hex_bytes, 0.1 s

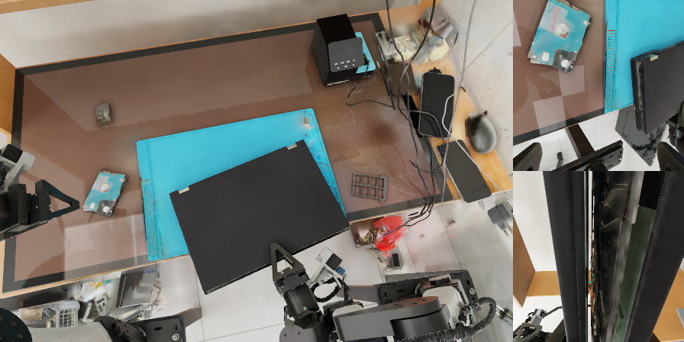R 43 721 70, -41 12 90, 9 99 -9, 41. L -367 584 125, 47 86 17, 85 -50 17, 93. Camera 750, 0 94 33, 100 0 0

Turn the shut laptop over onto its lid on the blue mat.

80E7E08087F17DE7FFFFF800800800800800800014
